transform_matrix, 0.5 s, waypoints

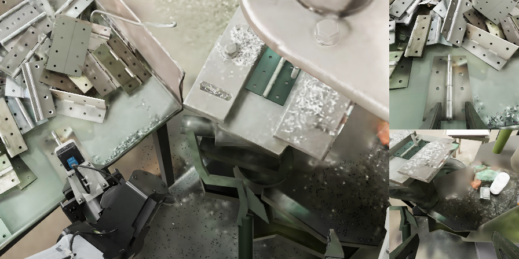R 187 -171 694, 83 3 -56, 4 -100 1, 92. L 267 253 516, 64 60 -47, 68 -73 0, 30. Camera 62 27 1297, 37 6 -93, 16 -99 0
right matrix: 0.559 0.043 0.828 0.187 0.036 -0.999 0.027 -0.171 0.828 0.015 -0.560 0.694; gripper: 0.092
left matrix: 0.350 0.681 0.643 0.267 0.320 -0.732 0.601 0.253 0.880 -0.004 -0.474 0.516; gripper: 0.030

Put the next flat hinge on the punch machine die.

right matrix: 0.559 0.042 0.828 0.187 0.035 -0.999 0.027 -0.171 0.829 0.014 -0.560 0.694
left matrix: 0.359 0.680 0.639 0.265 0.317 -0.733 0.602 0.255 0.878 -0.014 -0.479 0.514; gripper: 0.000
